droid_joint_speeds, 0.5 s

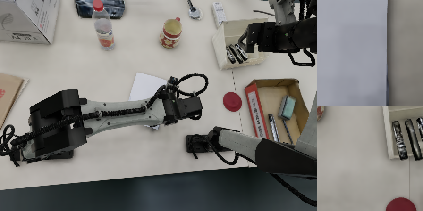R joints -12 77 97 -84 -6 -12, 274 -351 303, 46 1 -89, 3 -100 1, 94. L joints -77 123 94 -51 -18 -58, 148 -114 43, 34 -8 -94, -31 -95 -3, 33. Camera -4 -2 700, 23 -15 -96, -4 -99 14

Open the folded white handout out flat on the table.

[0.00, 0.00, 0.00, 0.00, 0.00, 0.00, 0.00, 0.00, 0.01, -0.01, 0.02, 0.00, 0.00, 0.66]
